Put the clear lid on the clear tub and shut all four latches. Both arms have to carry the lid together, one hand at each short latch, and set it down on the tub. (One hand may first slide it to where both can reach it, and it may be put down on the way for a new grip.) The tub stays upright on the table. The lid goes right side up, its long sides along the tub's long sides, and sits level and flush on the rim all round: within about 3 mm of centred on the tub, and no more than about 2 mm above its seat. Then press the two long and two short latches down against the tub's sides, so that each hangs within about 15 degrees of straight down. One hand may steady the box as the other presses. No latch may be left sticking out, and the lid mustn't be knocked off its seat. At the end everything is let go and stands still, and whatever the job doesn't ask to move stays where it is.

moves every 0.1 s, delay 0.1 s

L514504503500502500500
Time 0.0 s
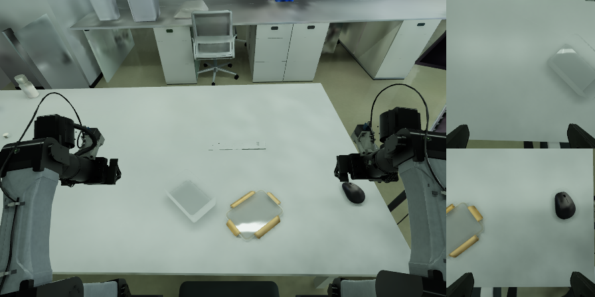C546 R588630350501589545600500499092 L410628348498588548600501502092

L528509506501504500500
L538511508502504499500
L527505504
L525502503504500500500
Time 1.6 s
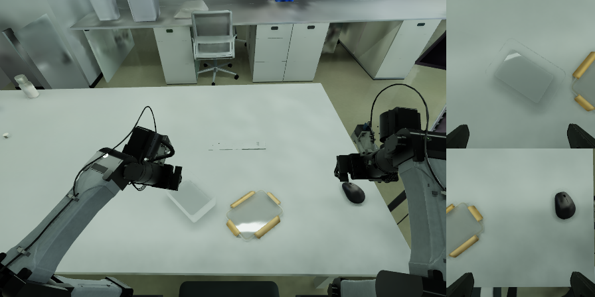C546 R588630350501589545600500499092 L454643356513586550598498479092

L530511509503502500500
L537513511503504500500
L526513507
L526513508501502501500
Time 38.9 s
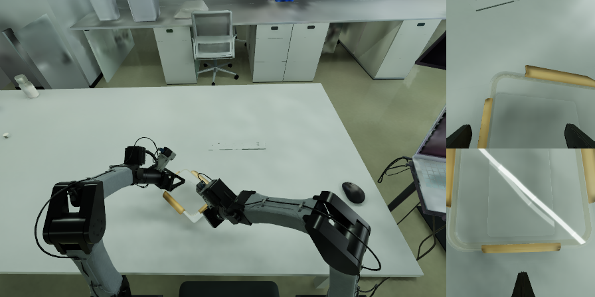C546 R484686351461583540571499571000 L449681386565564541571469437087

R495457519505494508500 L494476496504500500500
R501463528505489509500 L490476491505500500500
R505474537504483509500 L487479483505499500495
R505479544505479511500 L487484477505500500495
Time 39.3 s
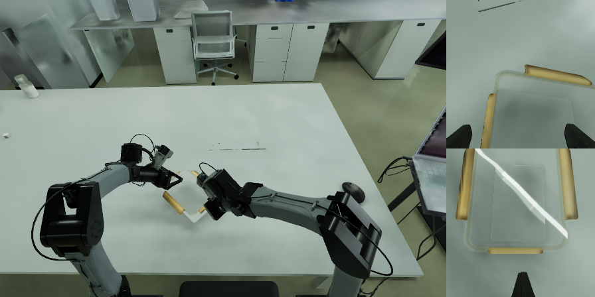C546 R485677357454579541567501574000 L446677385564564543572470437086

R497482543506475512500 L490494468503500500492
R491489541506472512500 L492501464501501500492
R484498538505470511500 L496504461500501500492
R482507535504470510500 L499503461501501500492
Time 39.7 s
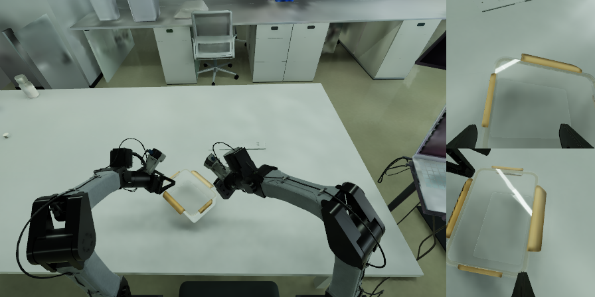C546 R486671374435568533548504588000 L442676375564563544572471438073

R477508533504470511500 L504502460501501500492
R475506530505470512500 L507502461501501500492
R480505519504477509500 L507501472501500500492
R483510513503480508500 L508502476501500500492
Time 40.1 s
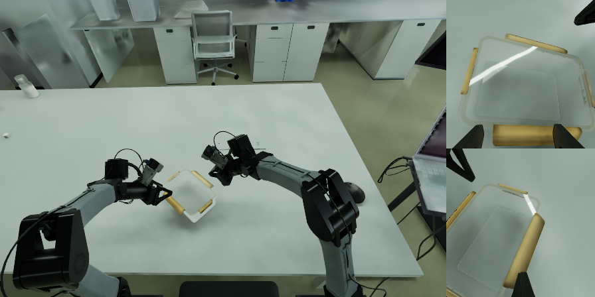C546 R480672383423560521528502596000 L442676366564563544572471437062

R484512512502482507500 L510504478501500500492
R485515515501484507500 L510505477500499500492
R490517514500487506500 L510504480499499500492
R495518510500490504500 L507506485499499500492
